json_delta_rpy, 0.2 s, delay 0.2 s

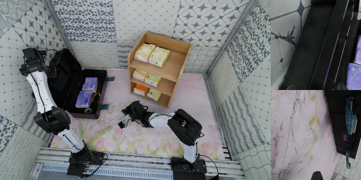R 295 111 75, 42 73 -54, 27 47 84, 0. L 390 548 322, 54 35 -77, 31 -93 -21, 55. Camera -138 0 959, 57 4 -82, 7 -100 0

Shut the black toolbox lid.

{"left": {"position": {"x": -0.9, "y": -4.2, "z": -14.6}, "rotation": {"roll": -0.6, "pitch": 0.7, "yaw": 0.0}}}
